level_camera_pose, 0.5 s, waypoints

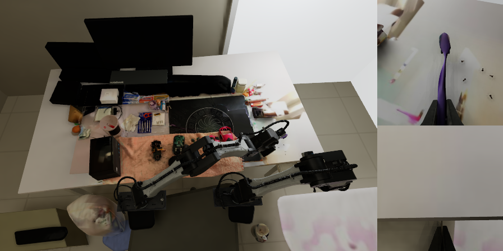R 558 1018 301, -7 80 60, 100 1 10, 2. L 401 933 407, 68 64 37, 46 3 -89, 11. Camera 968, 0 88 48, 100 0 0
R639755325493580560600501510002 L600733352568564537546503411011

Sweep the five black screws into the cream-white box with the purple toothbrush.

R639755325493580560600501510000 L603730352571559538546502411000
